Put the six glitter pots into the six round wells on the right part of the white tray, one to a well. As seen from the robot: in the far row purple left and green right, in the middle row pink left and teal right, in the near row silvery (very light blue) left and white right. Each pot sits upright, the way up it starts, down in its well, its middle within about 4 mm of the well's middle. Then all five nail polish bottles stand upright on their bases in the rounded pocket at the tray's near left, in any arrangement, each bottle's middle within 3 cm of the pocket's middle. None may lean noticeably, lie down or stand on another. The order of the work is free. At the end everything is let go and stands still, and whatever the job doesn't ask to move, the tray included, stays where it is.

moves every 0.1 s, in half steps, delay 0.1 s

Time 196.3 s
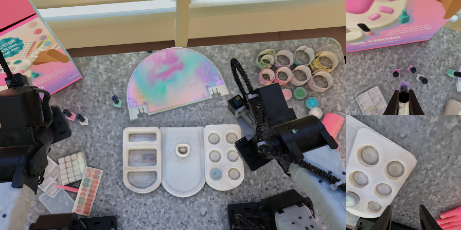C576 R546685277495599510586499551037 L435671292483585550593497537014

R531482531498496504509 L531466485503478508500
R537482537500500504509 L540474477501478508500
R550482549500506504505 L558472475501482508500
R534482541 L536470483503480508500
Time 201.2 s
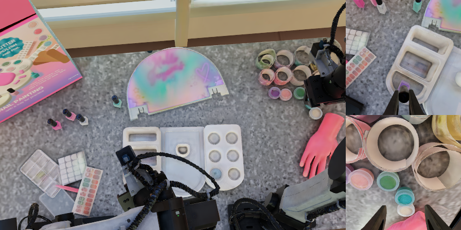C576 R589695308499600500599500516052 L481684261472583549589503546014

R498526496 L533512515501502492500
R499528494 L535508517501502494500
R497528492 L535504517501504492500
R495528490 L539500517501502492500
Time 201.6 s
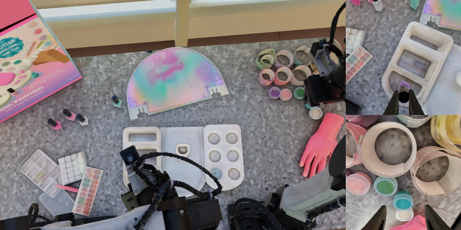C576 R590697309500600501599500516052 L483686261472582549589504545014

R495528490 L540498520501502490500
R495526490 L539500517501500490500
R495526490 L535502515501500488500
R495522488 L533502513501500488500
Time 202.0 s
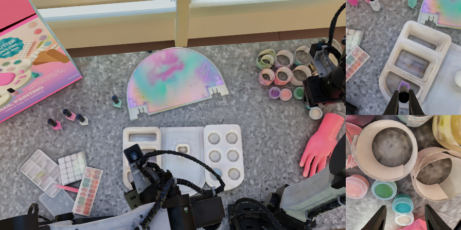C576 R590699310500600501599500516052 L484687262471582549589504545014

R495520488 L531500513503500488500
R493518487 L529500513501500490500
R495518488 L527498512501500490500
R493518487 L527498512501500490500
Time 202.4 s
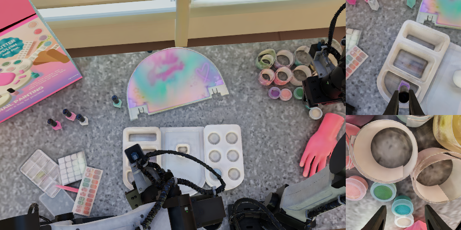C576 R590699309500600501599500516052 L484687262472582549589504545014

R495514490 L527498512501500490500
R498508496 L525498510501500490500
L520500506501500492500
L512500503
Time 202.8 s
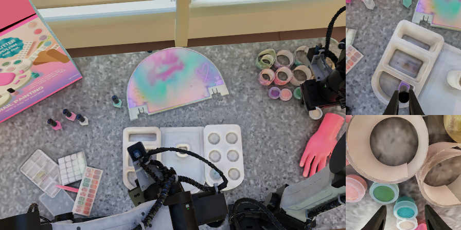C576 R589701308499600500599501516052 L487687263475583549589501545014

L504500500
hold
hold
R498500498500502500469 L502500500500500500514
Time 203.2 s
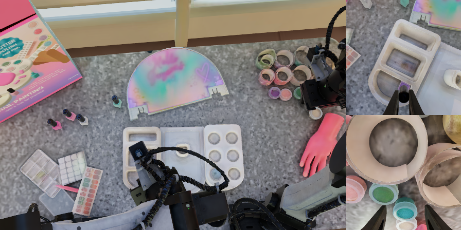C576 R589701308499600501599500516052 L487687263475583550589500545014

R498500498500502500469 L502500500500500500506
R500500500500502500483
R500498500500502500495
R500498500500502500495 L496500500
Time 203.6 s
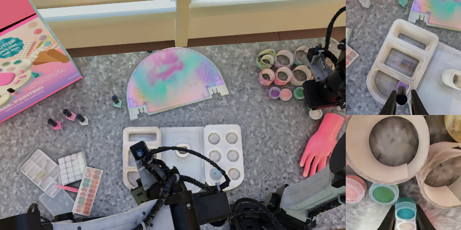C576 R589701308499600500599501516026 L488687263476583550589499545020

R500498500500502500495 L496500500
R500498500500500500505 L496500500
R500490500 L494496495500500502512
R500482500 L493494493500500502512
R498464498 L491486493500500502507
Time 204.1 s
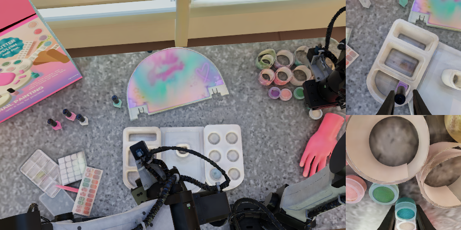C576 R589701308499600500599501516026 L488687263476583550589499545028

R494444497502498500500 L491478493
R479426488504496500500 L491468493
R467408485508494499500 L491458493
R448410475512492501500 L475458506
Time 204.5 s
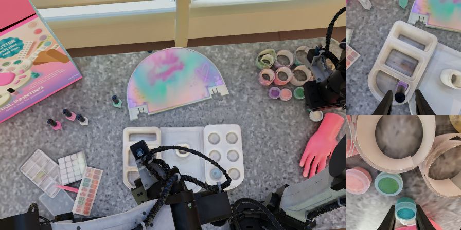C576 R588698306499600499599501516026 L488685264476583550589499545031

R429424464510488503500 L458462518
R427450457504490504500 L452470522
R424466451501492506500 L437480533499502506500
R422472453503492506500 L422492539499506510500
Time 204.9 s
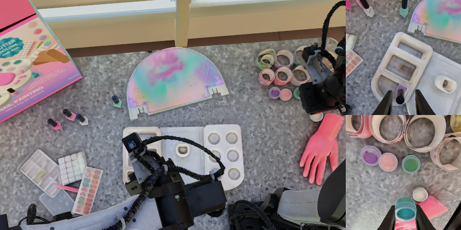C576 R581688302501600504598498522026 L486679267478584549588496547031

R420472451505492507500 L414500547499506510500
R420472453507494507500 L421500549499508506500
R424478455507494509500 L429500550502512502500
R422482455507494509500 L431502550502514502500
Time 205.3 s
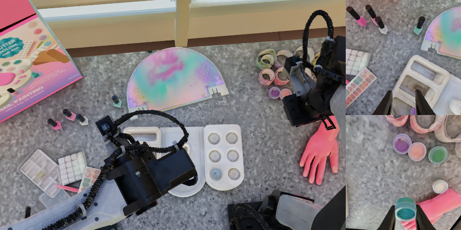C576 R570686295501600507596497527026 L472679275473584547587499550031

R437486464505496508500 L450502538502514502500
R437486464505498508500 L455504536502514500505
R437488464505498510500 L451508536502514500505
R427488457505496510500 L434510538500512498500
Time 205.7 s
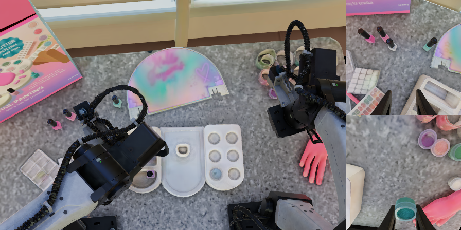C576 R562685290500600509595497531026 L461678282472583548587501549034

R441488463505498508500 L457508530500514496500
R439490462505498508500 L463508529501518494500
R437492458505500508500 L461510531501518492500
R432494454505498508500 L445512533503516490500
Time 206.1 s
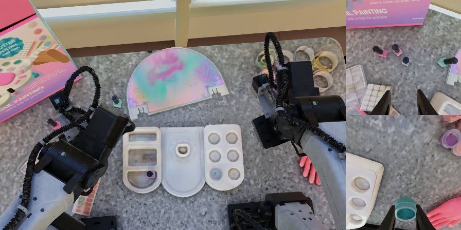C576 R553684285498599512593498536026 L448678286469583547586504550035

R449492463503502506500 L463508529505516490500
R455496466503504506500 L471510532507520491500
R459500468502504504500 L475510532507520491500
R461502468504502504500 L469510531509518491500
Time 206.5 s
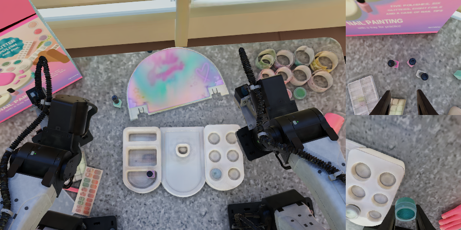C576 R543685280495599513592499540026 L437680289469584544586505551035

R468498477506504505500 L475506532509518493500
R478498482506506503500 L487504531511518493500
R485496491506506503500 L502504528511516493500
R488500495506504503500 L506510525511514491500
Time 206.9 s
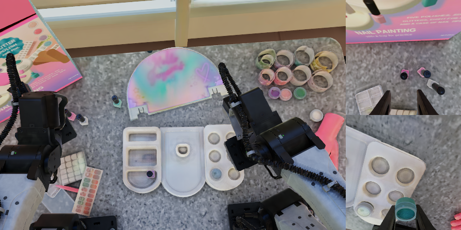C576 R538686276494599512591501541026 L429680291470584544587505550035

R490502497508504503500 L506514523509512491500
R488504499508500503500 L502516520509510491500
R488502501510500503500 L504514522511510493500
R487500507512500503500 L504514522511510493500
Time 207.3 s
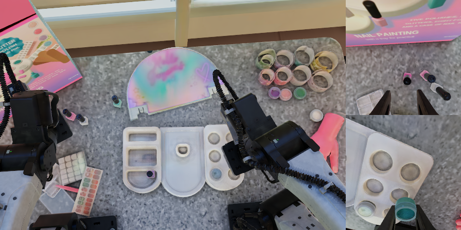C576 R538688273495599511592501540026 L427682291471585544587505548035

R485500507512500503500 L504512522513510493500
R487498509512500505500 L504510520513508493500
R489496509512500505500 L510506521513508493500
R491492511510502505500 L514504519511508493500
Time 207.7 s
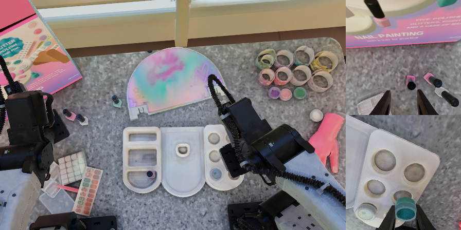C576 R537689272495599511591500540026 L425684292471585545588505548035

R491490511510500505500 L514502519511508493500
R491490511510500505500 L515502517511508493500
R491490511510500505500 L515500517513508493500
R493492509508500503500 L515500517513506493500
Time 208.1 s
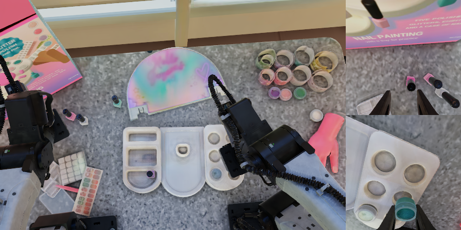C576 R536689273494599512592500540026 L425684292472585545588505547035

R495494506506500503500 L513500515511506493500
R498496504 L509494513508504495500
R498498502 L505494508506502497500
R500498502 L502494504
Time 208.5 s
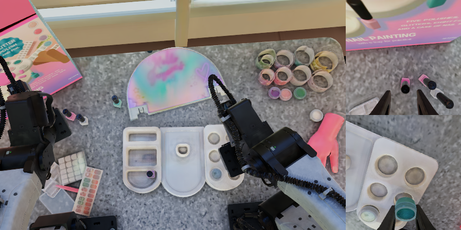C576 R536688274493599515592500540026 L427685294475584548590500545035

hold
hold
hold
hold
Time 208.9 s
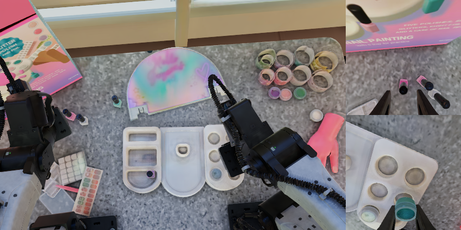C576 R536688274493599516592500540026 L427684294476583550590499544035

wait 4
R498504498 L498506498
R496508498 L500510498
R496510498 L500514498
R498514496 L500514502
R501516492 L499516506
R503516490 L499518506
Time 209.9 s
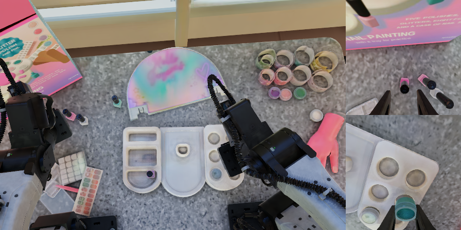C576 R535689274492598516591500540026 L427686294476584549590499544035

R501514490 L499522506
R501514492 L500522504
R501514492 L499518506
R503514494 L499516506
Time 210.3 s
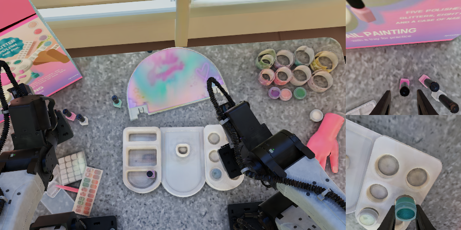C576 R535690273493598516591500541026 L427688293476584549590499544035

R501512494 L499514506
R500510496 L499514506
R500508496 L500512504
R500508496 L500508504
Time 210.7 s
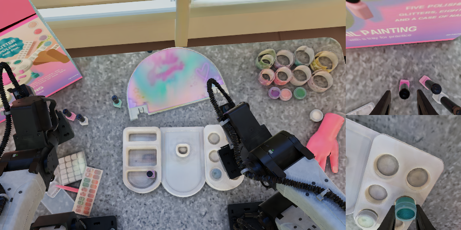C576 R535691273492598516591500541026 L427690294476583550590499544035

R503508494 L500506504
R503508494 L500506504
R503506494 L500506504
L502504502
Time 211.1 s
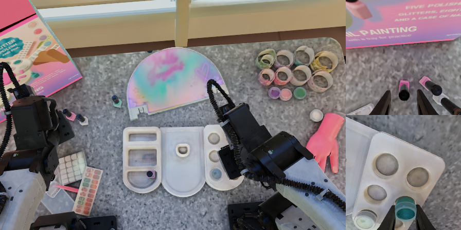C576 R536692273493599516592500540026 L427690294476583550590499544035

L502502502
hold
hold
hold
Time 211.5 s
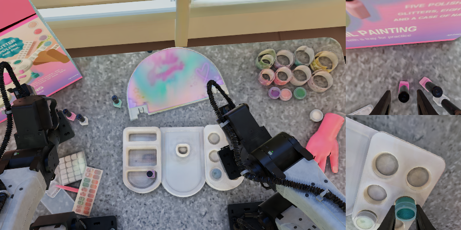C576 R536692273493598516592500540026 L427691294476583550590499544035

hold
hold
R500502498500500498514 L500500500500500500473
R500502498500500498511 L500500498500500500473
R502502500498500498506 L500500498500500500486
